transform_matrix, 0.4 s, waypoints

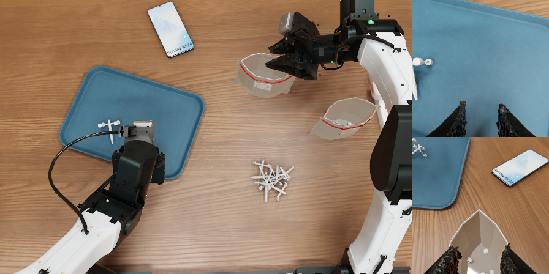R 463 -119 150, 21 81 -55, 96 -27 -2, 28. L 293 165 73, 73 -5 -68, -7 -100 -1, 24. Camera 30 40 900, 32 -1 -95, -3 -100 0
right matrix: 0.165 0.964 0.210 0.463 0.526 -0.266 0.808 -0.119 0.834 -0.023 -0.551 0.150; gripper: 0.028
left matrix: 0.676 -0.074 0.733 0.293 -0.059 -0.997 -0.046 0.165 0.734 -0.012 -0.679 0.073; gripper: 0.024

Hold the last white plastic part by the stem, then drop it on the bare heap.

left matrix: 0.633 0.102 0.767 0.313 0.068 -0.995 0.076 0.245 0.771 0.004 -0.637 0.032
